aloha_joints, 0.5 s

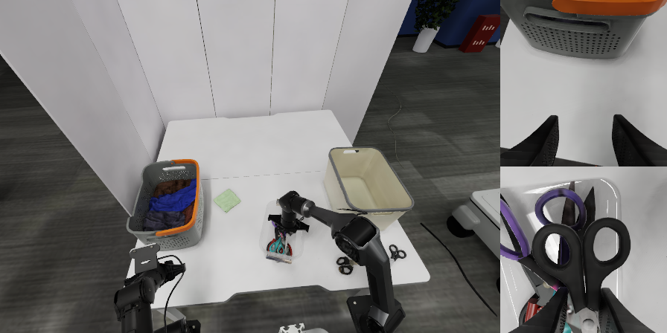R joints 34 122 -87 -2 63 60, 340 -95 60, -4 -4 -100, -44 -90 6, 23. L joints 17 37 -33 -7 56 10, 173 346 216, 56 11 -82, 18 -98 0, 41. Camera -94 70 936, 69 -3 -73, -7 -100 -3
[0.293, 0.646, -0.569, -0.116, 0.973, 0.166, 0.41, 0.596, 2.123, -1.513, -0.035, 1.105, 1.046, 0.23]

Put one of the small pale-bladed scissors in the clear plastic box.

[0.293, 0.646, -0.569, -0.116, 0.973, 0.166, 0.42, 0.603, 2.107, -1.517, -0.024, 1.096, 1.047, 0.00]
